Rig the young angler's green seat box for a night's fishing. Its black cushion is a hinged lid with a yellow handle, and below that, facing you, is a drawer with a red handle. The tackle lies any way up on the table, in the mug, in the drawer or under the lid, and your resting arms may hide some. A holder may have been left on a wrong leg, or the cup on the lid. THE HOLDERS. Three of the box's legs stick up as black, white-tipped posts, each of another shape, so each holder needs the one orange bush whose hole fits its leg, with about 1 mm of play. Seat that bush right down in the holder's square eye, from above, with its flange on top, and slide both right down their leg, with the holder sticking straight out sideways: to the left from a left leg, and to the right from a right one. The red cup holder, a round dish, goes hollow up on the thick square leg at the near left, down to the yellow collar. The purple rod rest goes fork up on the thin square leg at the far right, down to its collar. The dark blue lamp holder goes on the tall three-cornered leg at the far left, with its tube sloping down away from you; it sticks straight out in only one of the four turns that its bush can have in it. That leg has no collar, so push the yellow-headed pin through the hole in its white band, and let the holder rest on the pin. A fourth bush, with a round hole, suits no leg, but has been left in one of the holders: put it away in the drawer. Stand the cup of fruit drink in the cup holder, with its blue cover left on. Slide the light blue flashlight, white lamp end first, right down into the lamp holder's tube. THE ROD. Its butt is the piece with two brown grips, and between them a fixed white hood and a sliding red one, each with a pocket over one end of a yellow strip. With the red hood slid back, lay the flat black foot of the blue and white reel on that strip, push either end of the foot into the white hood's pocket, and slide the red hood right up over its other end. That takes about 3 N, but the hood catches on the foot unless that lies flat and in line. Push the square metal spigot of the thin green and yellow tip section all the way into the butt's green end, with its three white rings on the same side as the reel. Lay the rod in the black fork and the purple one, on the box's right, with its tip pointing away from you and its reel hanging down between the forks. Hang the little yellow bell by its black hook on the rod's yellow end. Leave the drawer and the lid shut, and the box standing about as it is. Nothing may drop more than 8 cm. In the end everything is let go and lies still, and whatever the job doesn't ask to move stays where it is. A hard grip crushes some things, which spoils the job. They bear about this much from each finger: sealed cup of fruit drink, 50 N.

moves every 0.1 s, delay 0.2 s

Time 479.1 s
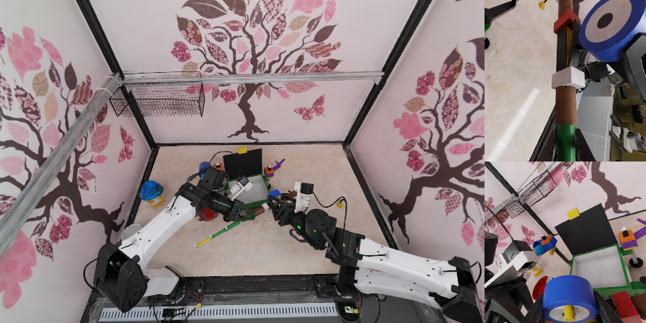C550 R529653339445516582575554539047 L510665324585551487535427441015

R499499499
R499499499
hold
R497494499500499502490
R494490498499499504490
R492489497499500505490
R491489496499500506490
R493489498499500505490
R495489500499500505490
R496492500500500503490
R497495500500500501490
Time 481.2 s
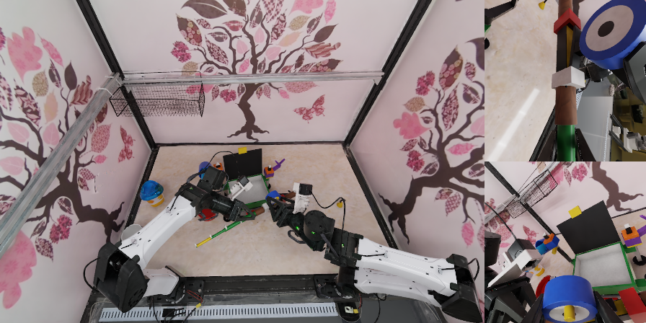C550 R527653338445516582574556538047 L510665324585551487535427441015

hold
hold
hold
hold
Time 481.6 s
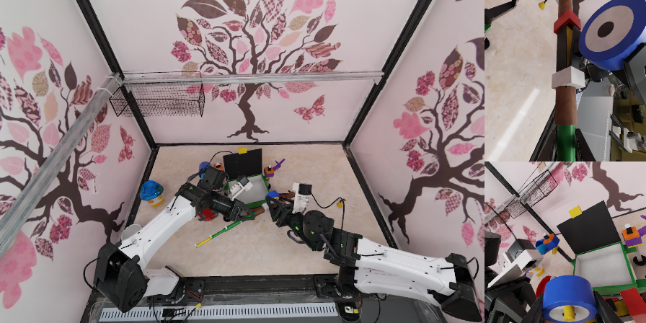C550 R527653338445516582574556538047 L510665324585551487535427441015

R501499500499499502490
R502499500498499504490
R504497501497499507490
R506495501497500509490
R506495501498500508490
R505497501496500510490
R505499501495500513490
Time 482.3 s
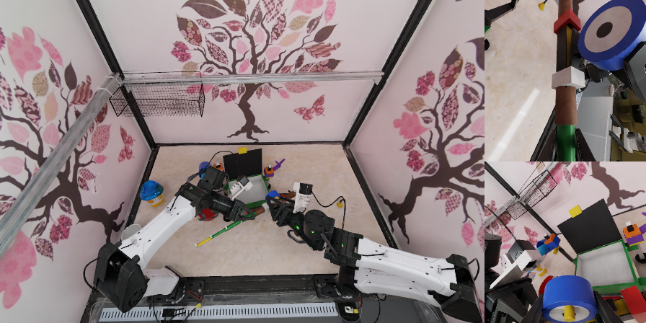C550 R527653338444516582572559537047 L510665324585551487534427441015

R502501500495500513490 L498502500
R500502498496499511490 L498502500
R498502498497499508490 L499502499
R496500498498500506490
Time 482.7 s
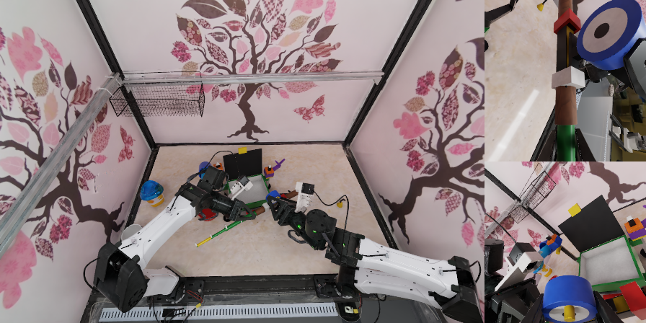C550 R528653338443516581567566534047 L510665324585550487534427441015

R495498498499500505490
R492496497500500505490
R493494497501500505490
R494493498501500505490 L501499502
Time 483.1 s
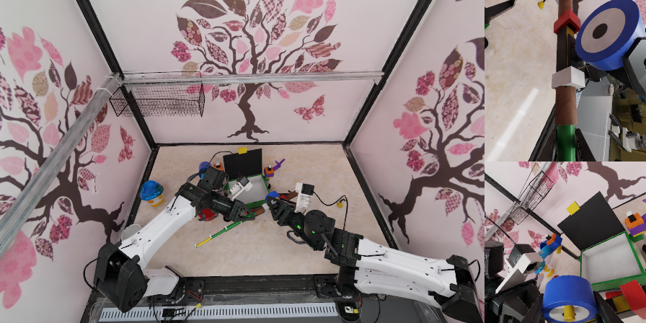C550 R527654338444517581566568532047 L510665324585551486535426442015

R495492498501499505490 L501498502
R496494498501498504490 L501498502
R496497498501497503490 L502498501
R496498497501497503490 L502498501
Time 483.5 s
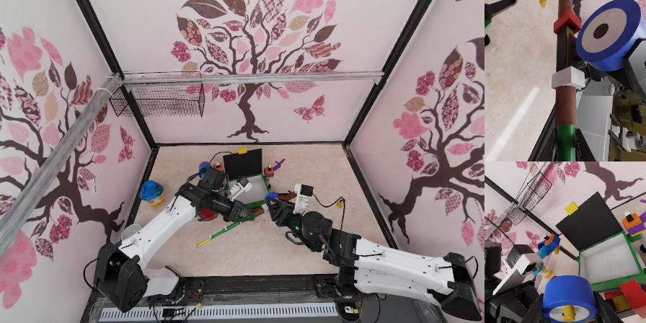C550 R527655338445517582567568531047 L510666323584552486536426442015

R496497497501497503490 L502498501
R496497497501497503490 L501498502
R496498497501497503490 L501498502
R496498497501497503490 L501498501
R496498497501497503490 L501498501
R496499497501497503490
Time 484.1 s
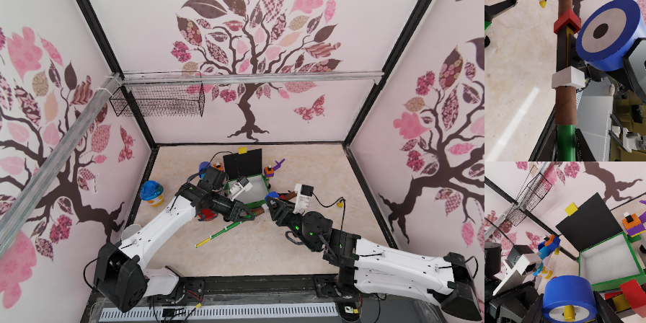C550 R527654338446517582567568530047 L510665324585552487536427442015

R496499497501497502490
R496499497500497502490
R500500500500500500490
hold
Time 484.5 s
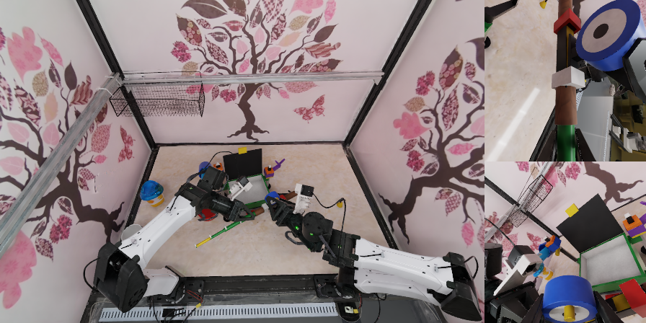C550 R527654338446515583566568531047 L510665324585552487536427442015

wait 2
R502499501500499501490
R504497503
R504497502500498502490
R504497501500498502490
R503499501 L499501498
R503500501 L499502499
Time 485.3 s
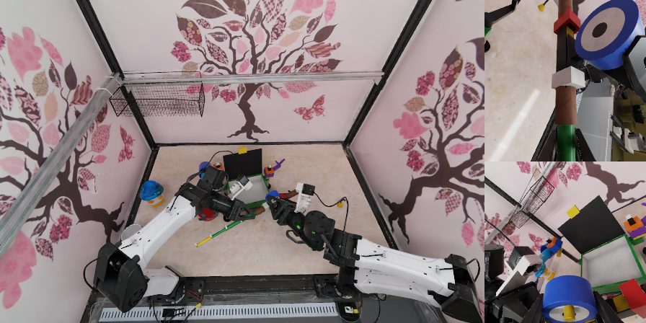C550 R528653338445514582565569532047 L510665324585550487534427441015

R500503501500500499490 L499502499
R498505500 L499502499
R498506500499500498490 L499502499
R498506500 L498502500
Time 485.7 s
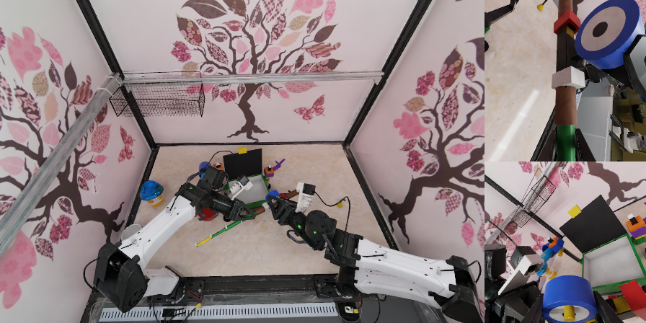C550 R528653338443513581564570533047 L510664324586550487534427441015

R498505500 L499502500
R499505500 L499502500
R499505500
R499504500
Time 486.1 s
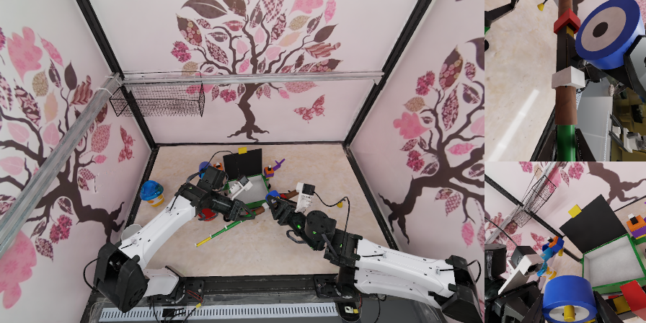C550 R527653338443514581564570533047 L510665324585550487534427441015

R500504500
R500503500
R501502500
hold
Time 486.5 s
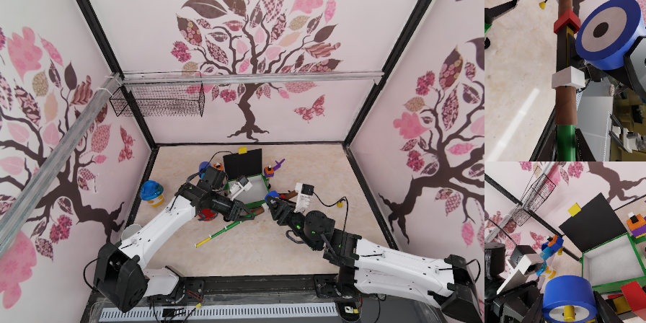C550 R527654338443514581564569533047 L510665324585551487535427442015

hold
hold
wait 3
R501500500500501499515
R500500500500501499515
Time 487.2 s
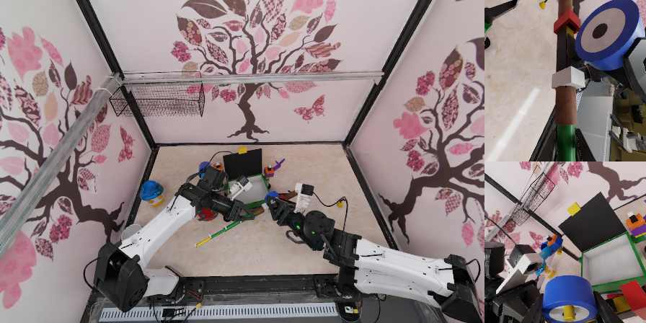C550 R527654338443515581564569533047 L510665324585551487535427442015

R500500500500500500514
R503498504
R505497505501503501500 L499500498
R504497504 L499500498
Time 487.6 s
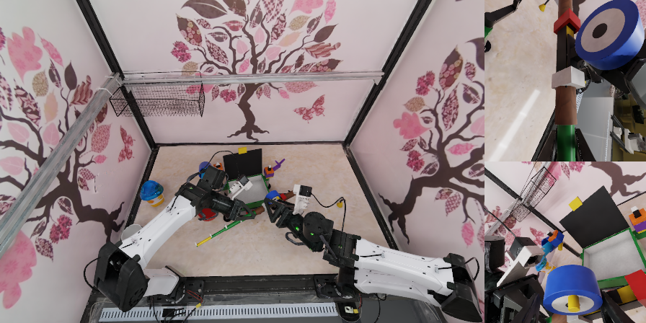C550 R526655337441516579564569534061 L510665325585551487535427441015

R504497504 L499500498
R503497503 L499500498
R503497503 L499500498
R502497502 L499500498
R502497502 L499500498
R502497501 L499500498
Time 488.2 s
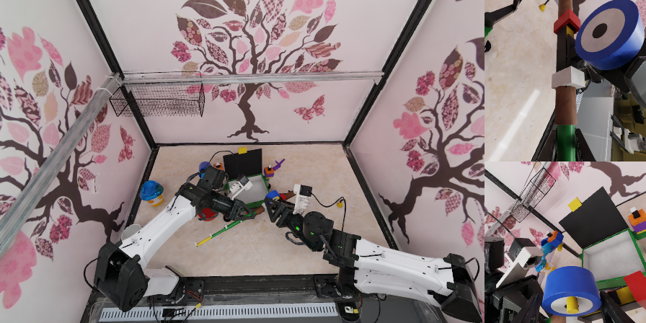C550 R526655337442516580564569533061 L510665325585551487535427441015

R501497501
R500498500
hold
hold
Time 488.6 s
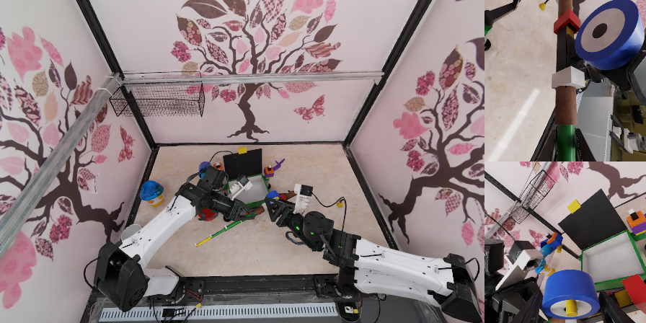C550 R526655337443516580565569533061 L510665324585551487535427441015

hold
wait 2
R508499490
R516499481499500500500
R525498474497499502500
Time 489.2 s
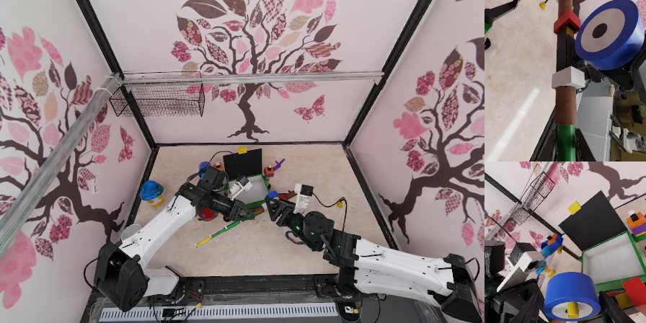C550 R527654338443515581564569533061 L510665324585551487535427442015

R528505472494498502500
R526515485488496504500
R521522497484494506500
R514527503482491506500
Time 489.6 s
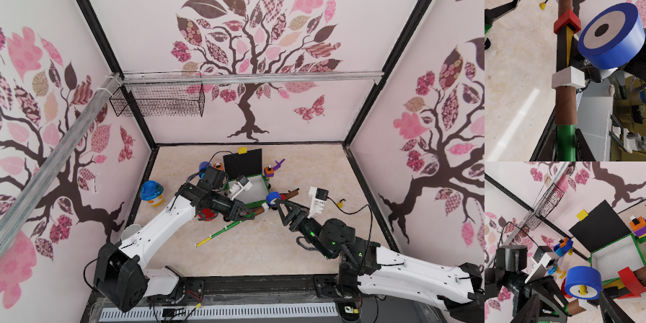C550 R534646330441507580556575535061 L510665324585551487535427442015

R507527500482488507500
R499526494483484508482
R497523492484484510482
R497521492486484511490
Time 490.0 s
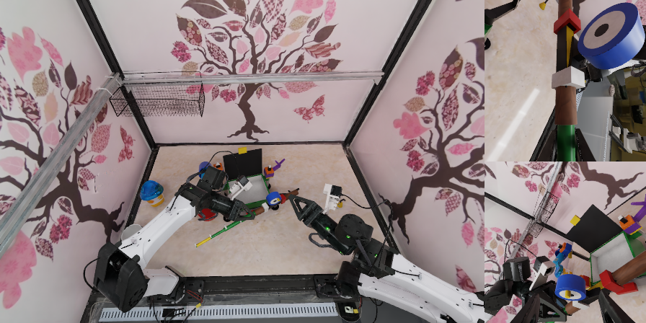C550 R543646333440508579546585526057 L510665324585551487535427442015

R497518493487484511500
R498519493487484512500
R497517492488484512500
R497518491488484513500
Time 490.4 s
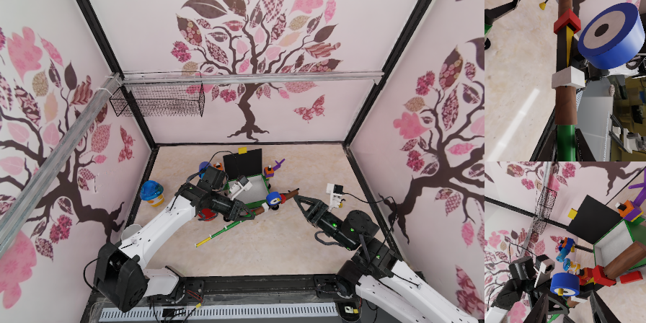C550 R546650334434509574535591521044 L510665324585551487535427442015

R497518491489484513500
R498522494487484514500
R499526496486484514500
R499525495486484514500
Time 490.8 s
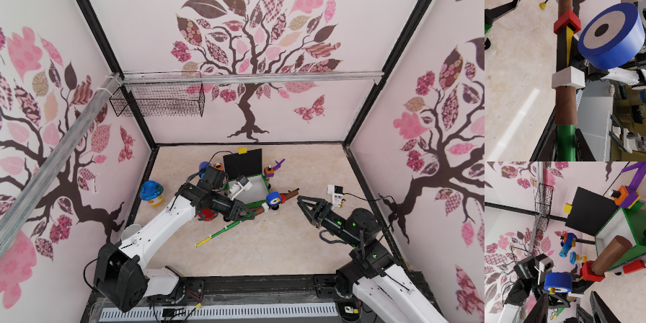C550 R549654336428508569523597513044 L510665324585551487535427442015

R499523494487484515500
R498518492490484513500
R498514492493485512500
R491506493497488508500
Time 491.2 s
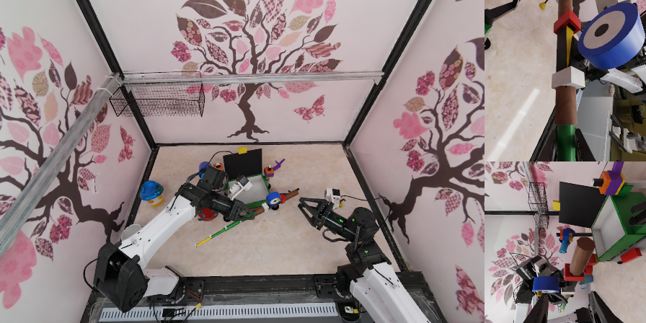C550 R552664338422507562507600498044 L510665324585551487535427442015

R487501494500490505500
R485498495501493503500
R487500497501495502500
R489502499500497501500
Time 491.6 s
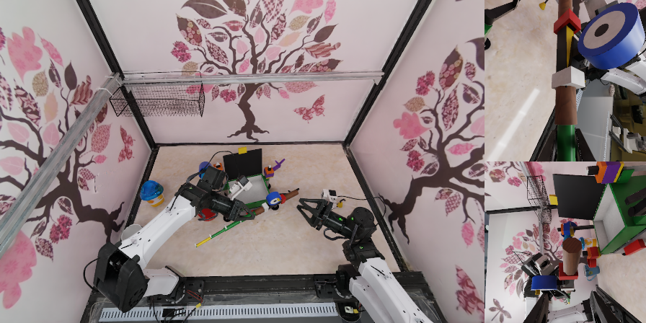C550 R551666338417503556500600495044 L510665324585551487535427442015

R490503502
R491503502
R494503502
R497501501
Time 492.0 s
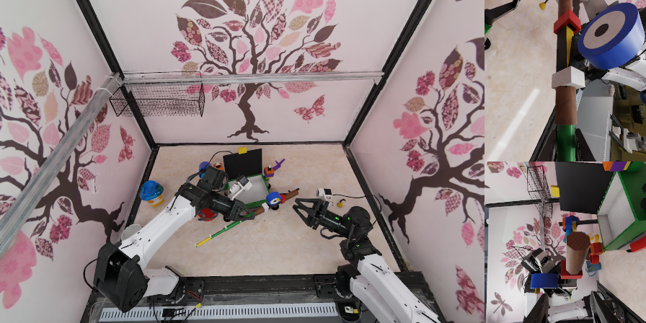C550 R548665338415502553499600496044 L510665324585551487535427442015

hold
R498501499
R498501498
R498501498
